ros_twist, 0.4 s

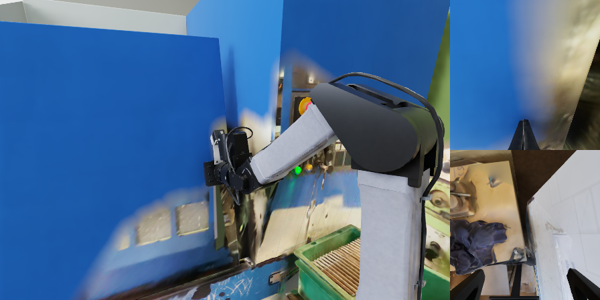R 271 -353 327, 48 -1 -88, 0 -100 2, 92. L -140 797 202, -8 96 -27, 100 9 2, 0. Camera -262 179 450, 23 93 -28, 97 -24 0

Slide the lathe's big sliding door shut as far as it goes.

right_twist: {linear: {x: 0.000, y: 0.000, z: 0.000}, angular: {x: 0.00, y: 0.00, z: 0.00}}
right_gripper: {position: 0.092}
left_twist: {linear: {x: 0.009, y: 0.000, z: 0.001}, angular: {x: 0.03, y: 0.02, z: 0.04}}
left_gripper: {position: 0.000}
